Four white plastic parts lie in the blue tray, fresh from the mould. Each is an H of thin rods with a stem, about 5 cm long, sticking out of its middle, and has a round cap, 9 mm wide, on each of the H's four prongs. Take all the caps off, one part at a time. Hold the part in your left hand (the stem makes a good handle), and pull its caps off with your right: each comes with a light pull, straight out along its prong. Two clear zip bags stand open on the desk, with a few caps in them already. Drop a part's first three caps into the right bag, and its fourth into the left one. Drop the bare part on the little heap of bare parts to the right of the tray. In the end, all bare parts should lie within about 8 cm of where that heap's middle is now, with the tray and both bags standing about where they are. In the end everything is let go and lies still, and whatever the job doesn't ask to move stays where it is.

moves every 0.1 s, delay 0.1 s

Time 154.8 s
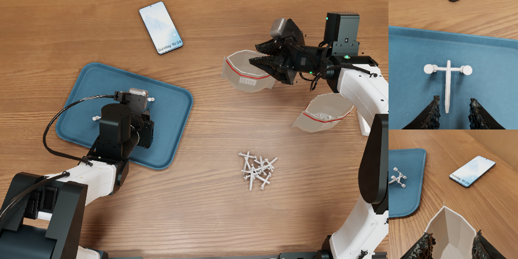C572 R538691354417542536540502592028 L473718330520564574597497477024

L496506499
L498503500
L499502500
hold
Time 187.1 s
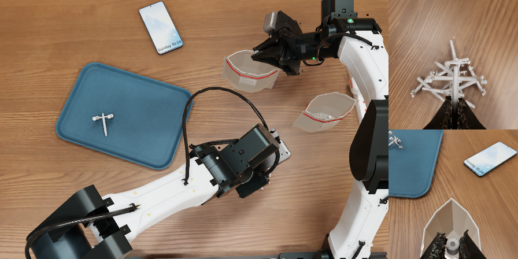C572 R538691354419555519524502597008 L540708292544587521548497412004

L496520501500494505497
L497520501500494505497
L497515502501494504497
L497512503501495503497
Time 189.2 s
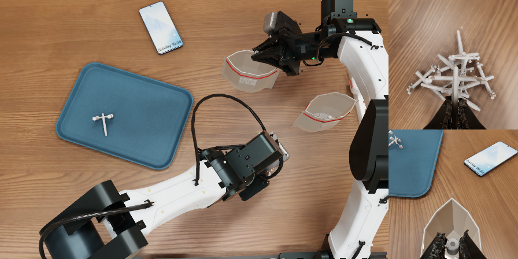C572 R538691353419555518524502597013 L539714292538589524554500416010

R500500500500500500515 L500500500499500500514
hold
hold
hold
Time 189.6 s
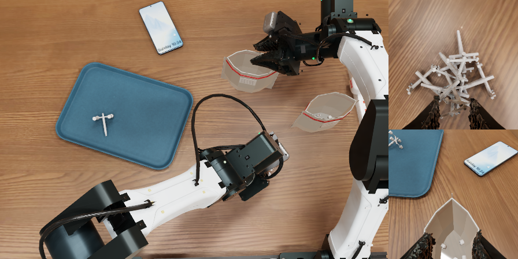C572 R538691353419555518524502597028 L539714292538590524554500416024

L500488500501498499500
L499477500502495499500
L499461501504491497500
L504444504507489494500
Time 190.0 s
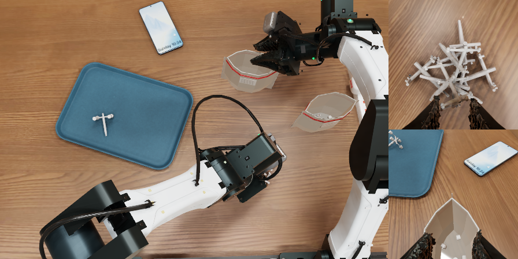C572 R538691353419555518524502597028 L536714290532592522556500417024

L509434508509488491500
L507433509510487491500
L503436507509486493500
L502437506509485494500
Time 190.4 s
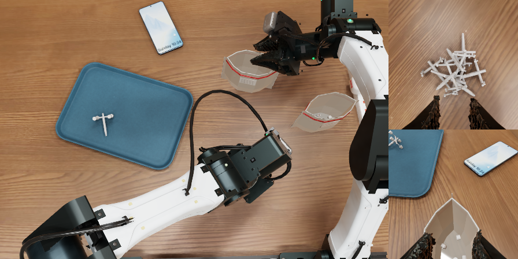C572 R538691353419555518524502597028 L537701290533590529563502423024

L503446507508488493500
L488460512509486492500
L471474515509483493500
L466482513509484495500
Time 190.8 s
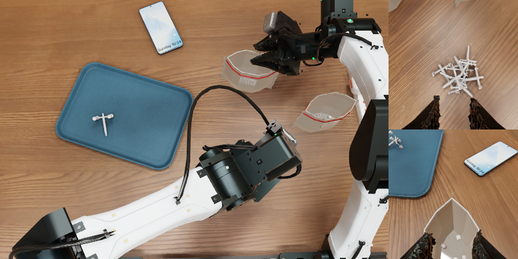C572 R538691353419555518524502597028 L536689291532587538572504430024

L461494516508484496500
L459502518508484496500
L455508518507484497500
L465503514506488498500
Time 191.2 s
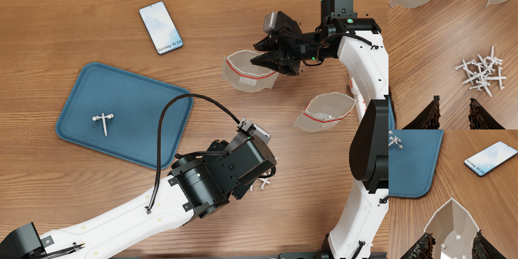C572 R538691353419555518524502597028 L525690294529583547581505441024

L465503513506489498500
L463504515507488497500
L457507515507486497500
L466504513506489498500
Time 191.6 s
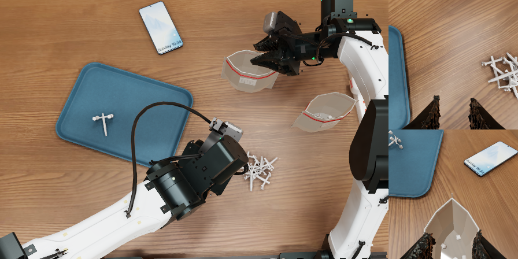C572 R538691353419555518524502597028 L514695298525581554587505451024

L466504512506489498500
L463505513507489497500
L457508514507487498500
L466505511506490499500
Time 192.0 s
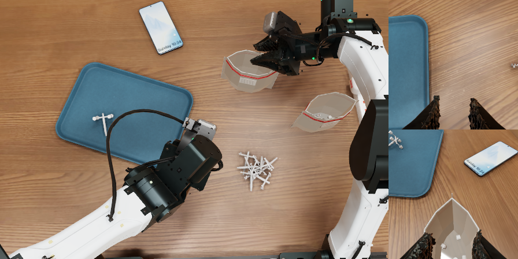C572 R538691353419555518524502597028 L502700302520577560593504463024

L466506511506490500500
L463507512506490499500
L457510513506489499500
L467507510505492500500
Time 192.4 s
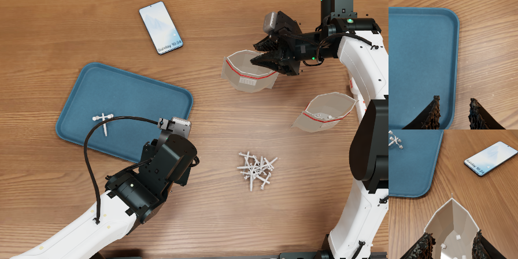C572 R538691353419555518524502597028 L490704306514574566597503476024

L469507508505493500500
L467508510506492499500
L460512511505491500500
L470509507503494500500
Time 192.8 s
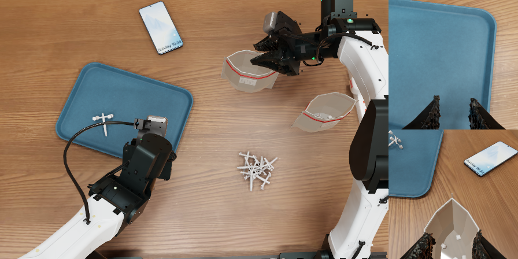C572 R538691353419555518524502597028 L481708309508571570599502486024

L471510506503494500500
L469512508504493500500
L461517509503491500500
L470515504501494501500
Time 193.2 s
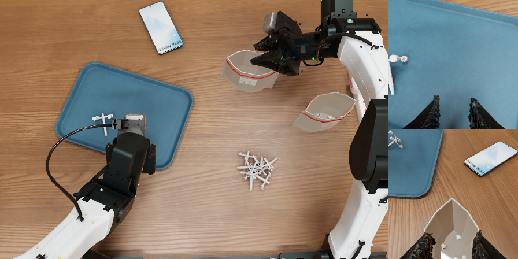C572 R538691353419555518524502597028 L468712313501567574600500499024

L474514503501496501500
L477511505502496500500
L476512505502496501500
L479511503501497501500
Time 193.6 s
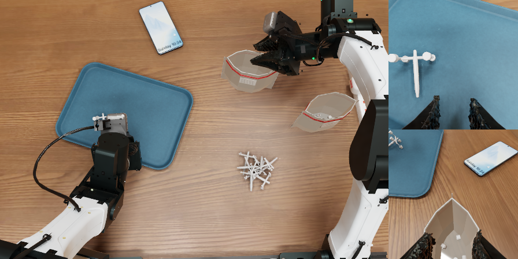C572 R538691353419555518524502597028 L460716315495565576600499507024

L483508502501498501500
L487506501501498501500
L489505501
L490504501500499501500
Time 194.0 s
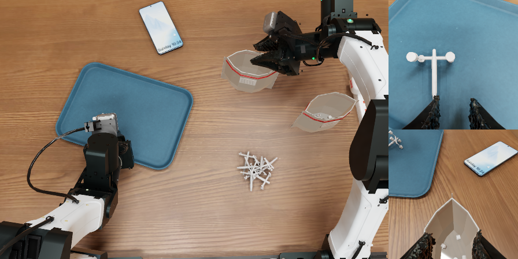C572 R538691353419555518524502597028 L455719316493564576599498511024

L490503501500499501500
L491502502501499501500
L491502502502499501500
L492502501
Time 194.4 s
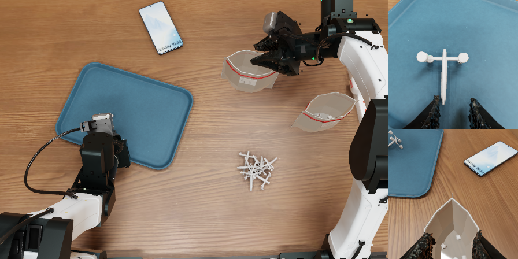C572 R538691353419555518524502597028 L452720317491564577599498513024

L495502499
L497500499
L498499499
L498499499
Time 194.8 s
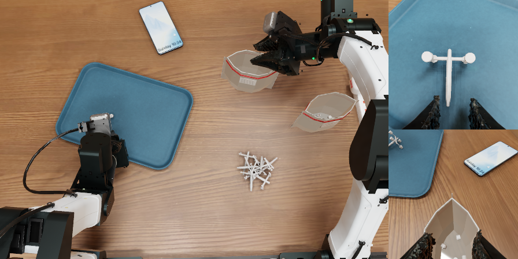C572 R538691353419555518524502597028 L452721317491564576599498514024

L497498500
L498498500
L499498500
L500498501
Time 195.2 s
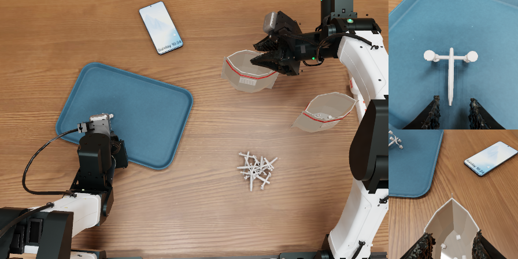C572 R538691353419555518524502597028 L451721316491564576599499513024

L500498501
L500498501
L500498501
hold
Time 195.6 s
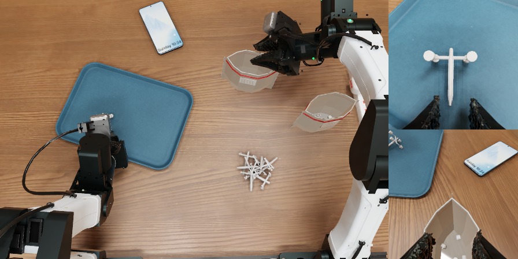C572 R538691353419555518524502597028 L451721317491563577599499513024

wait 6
L497503505
L496505509500499501500
L495509510
L497507510
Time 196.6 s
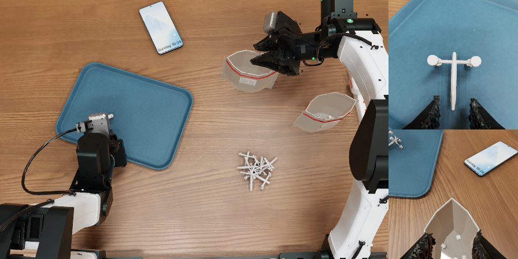C572 R538691353419555518524502597028 L450722317490563577599499514024

L498503513
L500502514
L500503514
L500504513
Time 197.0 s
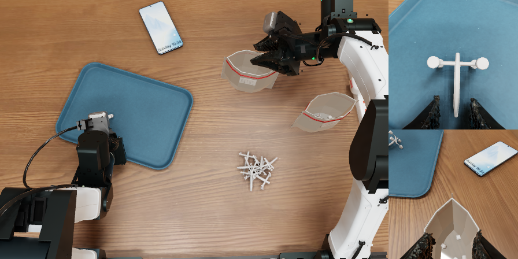C572 R538691353419555518524502597028 L449724319489564576599499514024

L500503513
L500502510
L500501508
L500500507
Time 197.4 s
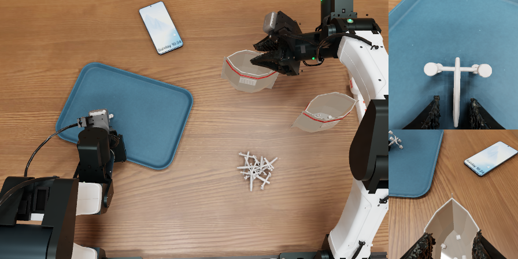C572 R538691353419555518524502597028 L449724321489564576599499514024

L501500507
L501500507
L501500507
L501500505
L500500503
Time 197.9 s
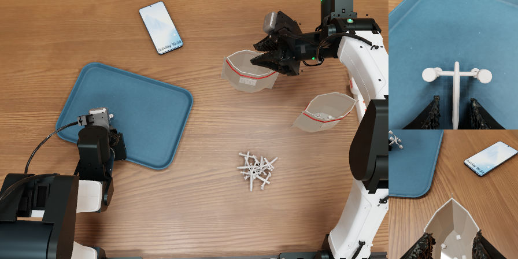C572 R538691353419555518524502597028 L449725322490563577599499514024

hold
hold
hold
hold
L500500500501499500476
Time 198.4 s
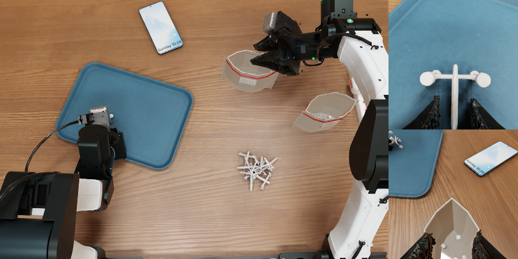C572 R538691353419555518524502597028 L449725323490563577599500514024

L500500500501499500476
L500501499500499500494
L500501498
L500501498
